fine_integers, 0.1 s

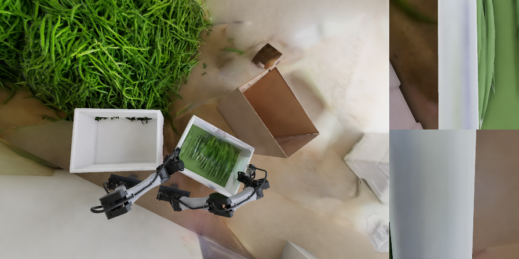R 272 -606 213, 26 2 -97, -19 -98 -7, 22. L 280 -92 224, 46 -10 -88, -22 -98 -1, 22. Camera 362 -82 1232, 14 -10 -99, 25 -96 13
27186,-60611,21253,-30538,3150,-4011,2246,28049,-9184,22380,29847,-3344,7480,2189

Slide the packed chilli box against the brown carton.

25831,-60931,23728,-30463,5449,-4186,0,34215,-10613,25021,28939,-5153,8572,0
